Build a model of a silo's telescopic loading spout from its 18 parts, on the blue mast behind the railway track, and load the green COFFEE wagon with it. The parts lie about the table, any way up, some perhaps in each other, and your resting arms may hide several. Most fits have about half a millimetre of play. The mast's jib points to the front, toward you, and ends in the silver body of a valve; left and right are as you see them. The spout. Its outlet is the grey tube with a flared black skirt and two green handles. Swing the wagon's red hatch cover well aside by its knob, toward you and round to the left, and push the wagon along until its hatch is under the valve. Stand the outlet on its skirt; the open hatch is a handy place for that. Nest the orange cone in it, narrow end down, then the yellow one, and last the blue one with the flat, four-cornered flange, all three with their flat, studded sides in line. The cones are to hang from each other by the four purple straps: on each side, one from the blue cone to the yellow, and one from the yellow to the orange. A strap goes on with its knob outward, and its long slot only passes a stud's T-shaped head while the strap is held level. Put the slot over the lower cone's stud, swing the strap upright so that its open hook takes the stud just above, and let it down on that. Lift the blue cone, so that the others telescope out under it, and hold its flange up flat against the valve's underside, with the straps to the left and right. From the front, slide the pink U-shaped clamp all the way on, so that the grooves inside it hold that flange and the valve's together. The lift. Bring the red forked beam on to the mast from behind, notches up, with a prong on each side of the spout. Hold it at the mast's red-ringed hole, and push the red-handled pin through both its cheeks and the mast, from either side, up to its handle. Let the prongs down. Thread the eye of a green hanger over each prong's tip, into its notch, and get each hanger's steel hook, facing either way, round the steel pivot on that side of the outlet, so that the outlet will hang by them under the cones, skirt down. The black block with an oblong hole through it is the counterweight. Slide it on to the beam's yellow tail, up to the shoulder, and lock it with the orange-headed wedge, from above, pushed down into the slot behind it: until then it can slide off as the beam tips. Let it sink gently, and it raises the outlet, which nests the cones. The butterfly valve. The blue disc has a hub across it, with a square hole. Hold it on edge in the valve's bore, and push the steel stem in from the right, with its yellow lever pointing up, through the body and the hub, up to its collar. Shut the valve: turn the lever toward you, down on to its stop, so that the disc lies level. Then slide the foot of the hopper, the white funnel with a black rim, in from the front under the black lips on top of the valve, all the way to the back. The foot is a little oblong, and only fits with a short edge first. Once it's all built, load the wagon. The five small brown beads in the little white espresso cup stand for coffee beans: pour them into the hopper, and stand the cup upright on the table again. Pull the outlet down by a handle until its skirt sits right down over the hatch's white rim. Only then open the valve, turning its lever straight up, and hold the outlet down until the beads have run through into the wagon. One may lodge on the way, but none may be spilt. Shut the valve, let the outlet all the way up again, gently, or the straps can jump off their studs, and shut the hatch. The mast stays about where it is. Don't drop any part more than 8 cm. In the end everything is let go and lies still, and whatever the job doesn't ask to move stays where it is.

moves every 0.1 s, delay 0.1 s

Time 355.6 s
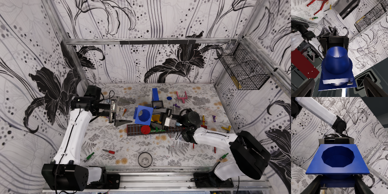C551 R501634340405470499519437576053 L485630341598521503511437577081

hold
hold
R499489509497500499490 L494499507504499500500
R498477519494500499490 L487497513507497500500
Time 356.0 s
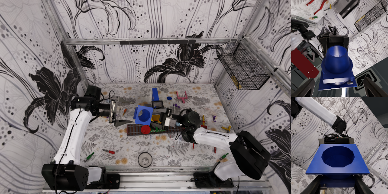C551 R501634340405470499519438576053 L485630341598520503510437577081

R496464526492501499490 L482496519510496501500
R496467521494500499490 L487499514508498501500
R497470518492499498490 L490502509510500502500
R499471519490499497490 L491505506511500503500
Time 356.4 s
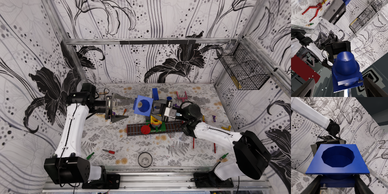C551 R501625347405469503521442578053 L480628346597520510507429570081

R500464522490499497490 L489505508514499504500
R500470516493499498490 L491506507511500504500
R501470512493499497490 L493508506512500506500
R503470511492498496490 L494511505513501507500
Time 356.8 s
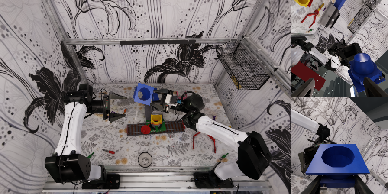C551 R501615353405469507523447582053 L477628347597520514508421561081

R506461512493499497490 L493515505514501509500
R506466507495499498490 L494515504511500508500
R507468503495498498490 L495517503512500509500
R508468501495498498490 L495519502513501510500
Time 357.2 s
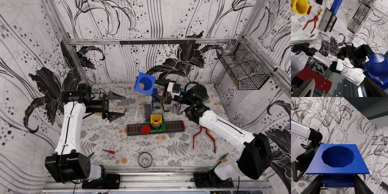C551 R503605357405471510524451584053 L475629349596522516511414550081

R512460502496499498490 L495520502515501511500
R509467499497499499490 L495518502512500510500
R511466495 L496520502512500510500
R513466492498499498490 L496521503514501511500
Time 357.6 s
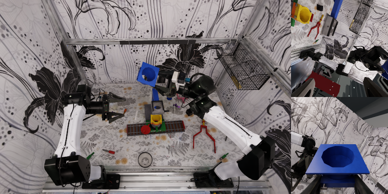C551 R507594358405471512525454585053 L474632348595525518517410539081

R516460492 L496522503516501512500
R513468491 L496519504512501510500
R514468486501499499490 L497520503513501511500
R515470485 L497521503514501511500
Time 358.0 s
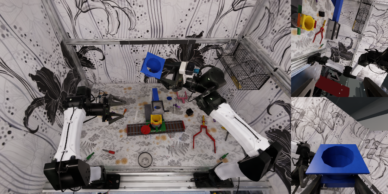C551 R511583357406470514527454585053 L474635349594529520523407528081

R518465484501500498490 L497524503516501512500
R514471486 L498519503513501511500
R515472480502499498490 L498519504514501511500
R516474478502499498490 L498521505515501511500
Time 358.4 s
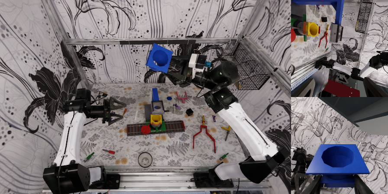C551 R516573354406470515529453583053 L473639348592533523530406516081

R519471478503500497490 L498525504516501512500
R515477481503500498490 L498520505513501511500
R515477476504500498490 L498519506514501511500
R515480474504500497490 L498520506516502511500
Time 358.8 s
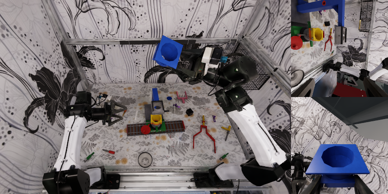C551 R522564348406469516530450581053 L473643348589536527536407504081

R518476472505500497490 L498524505517502512500
R514482478504500497490 L499519505514501511500
R515484474505500497490 L498519506515501511500
R515487472504500496490 L498520506516501512500
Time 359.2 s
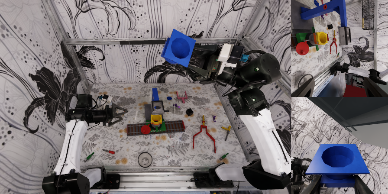C551 R528556340407468516532446578053 L472647348588538529542410492081

R517485469505501495490 L497524506518501512500
R513489475504500496490 L498519506514501511500
R513492471505500496490 L497518508515501511500
R513496470504500495490 L497519509517501511500
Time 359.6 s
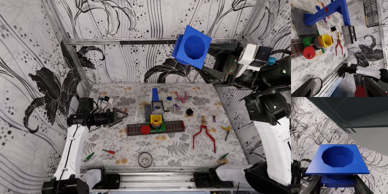C551 R533550331407468516533441574053 L472651348585541533548415480081

R514495467505501494490 L497524507518501512500
R510496474504500495490 L498519506515501511500
R510504471504500493490 L497517508516501511500
R509514471502500490490 L496518509518501512500
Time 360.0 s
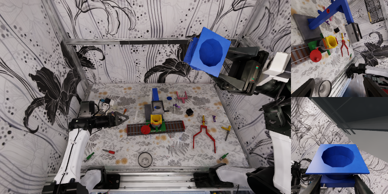C551 R539546320406469515533436570053 L472656348583542536553421469081

R510518471501500489490 L496523508518501513500
R503529485497498488490 L495523507520501513500
R496540502493496487490 L495522509521501514500
R490547516489494486490 L494521509521501514500
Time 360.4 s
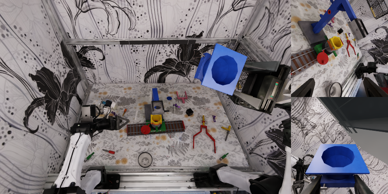C551 R543549309405475516529431567053 L471661348581544540558431457081

R485549533486494487490 L494519510521501514500
R484547539485495489490 L493518510521501514500
R484544538486495491490 L493518510520501514500
R488532528490495493490 L495514509516500511500
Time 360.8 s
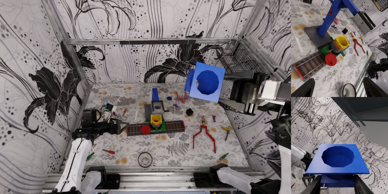C551 R540562316402486515520437575053 L470666348577545545563445445081

R489530526491495494490 L494514510516500511500
R489531525492495495490 L493514509517500512500
R487536529491494495490 L492516509519500513500
R490527523493495496490 L493512509516499511500
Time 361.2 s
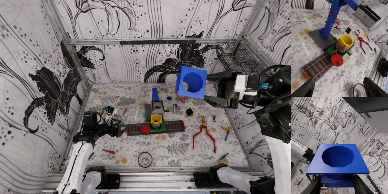C551 R537573326401493514516446583053 L469670349575545549566458438081

R490525522495495497490 L493511510516499512500
R490527522495495497490 L492511510517499512500
R489532524494494497490 L491513510518499513500
R491525518495494497490 L492511509515499511500
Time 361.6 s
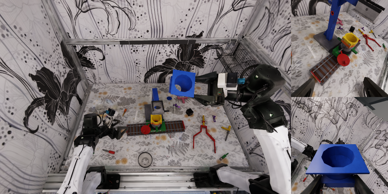C551 R534582334401498513513454588053 L468673349572544553568472432081

R490526519495494497490 L492509510515498511500
R490528520495494498490 L491509510516498512500
R489535523494494498490 L490511509518498513500
R490528519495494498490 L491508509515498511500
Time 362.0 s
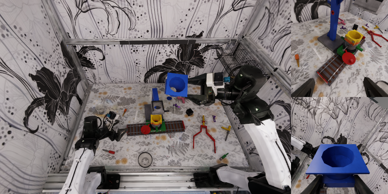C551 R532591341401501512511461591053 L467676350569543558568485429081

R490528518495494498490 L493505509511498508500
R491528517495494499490 L494502509508497506500
R490535518494494498490 L495503508505497505500
R491528515495494499490 L495504507504497504500
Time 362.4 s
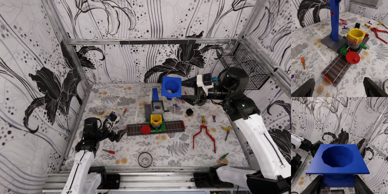C551 R530601347401504511509468594053 L466676350568542560568495427081

R491529515495494499490 L495504507503497503500
R491531514496494499490 L497504505502497502500
R490537515494493499490 L498503504
R491530512495493499490 L499501502
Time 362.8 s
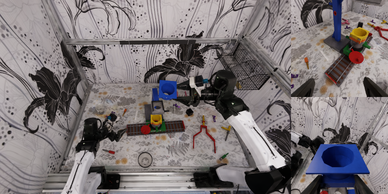C551 R529611353401507510508474596053 L465677351565542563570499428081

R491531511495493500490
R491531510496493500490
R490538511495493500490
R491530509496493500490
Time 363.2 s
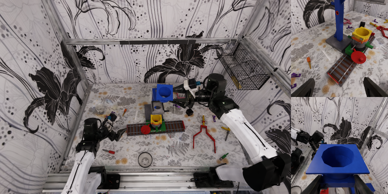C551 R527622358401509508506481598053 L464677352564542564571501429081

R491532508496493500490
R492532506497493501490
R491539507496493501490
R492532505496493501490
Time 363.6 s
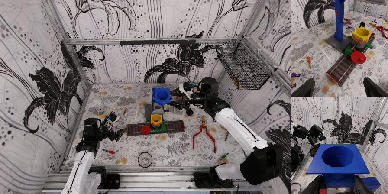C551 R526633362401511507506486599053 L464677352564542564571500430081

R492532505496493501490
R492532503497493501490
R492539503496493501490
R493533501496493501490
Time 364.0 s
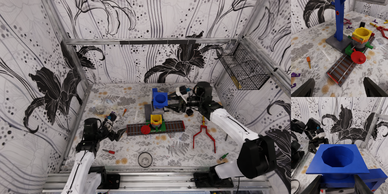C551 R525643365401511506504489599053 L464677352564542564571500430081

R494543502493494499490
R495552504491496498490
R495565506487496497490
R496563505486497496490
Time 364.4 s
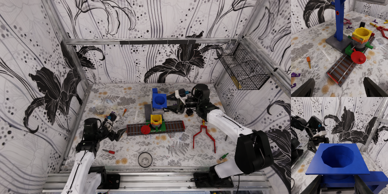C551 R523647366400508503501484599053 L464677352564542564571500430081

R497562502485497496490
R496570503484498494490
R496575504483498493490
R497574503482499492490
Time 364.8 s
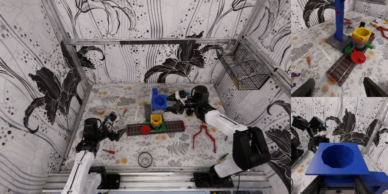C551 R523648366400504500499481598053 L464677352564542564571499430081

R497572503482499491490
R497573503481500491490
R497573503481500491490
R497573503481500491490
